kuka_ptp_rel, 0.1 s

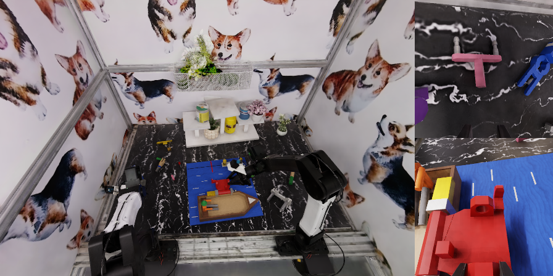R joints 21 106 54 -15 -56 -55, 275 -39 68, -12 85 -51, 99 7 -13, 24. L joints 15 63 28 -22 -15 -70, 241 413 72, 43 39 -82, 90 -10 43, 22. Camera -145 74 863, 66 -1 -75, -3 -100 -2

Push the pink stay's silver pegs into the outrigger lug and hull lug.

R: GRIP(0.0)
L: PTP_REL {A1 -0.13, A2 1.07, A3 -0.14, A4 0.97, A5 -0.65, A6 -1.69}
L: GRIP(21.3)
